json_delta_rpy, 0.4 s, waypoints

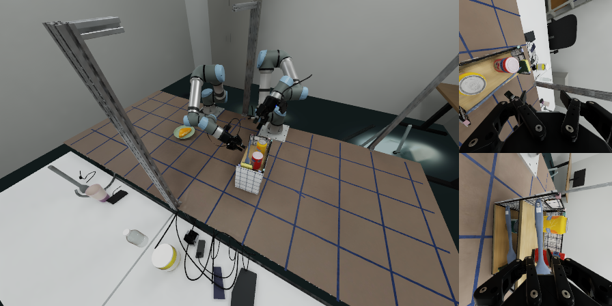R 554 261 230, -17 85 -50, -14 49 86, 30. L 545 329 432, 80 -18 -57, 55 -18 82, 80. Camera 1221 500 955, -60 -30 -74, -45 89 1

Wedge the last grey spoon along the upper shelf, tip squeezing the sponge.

{"right": {"position": {"x": 3.6, "y": -25.4, "z": 25.8}, "rotation": {"roll": 0.2, "pitch": -0.6, "yaw": 0.0}, "grip": 0.97}}
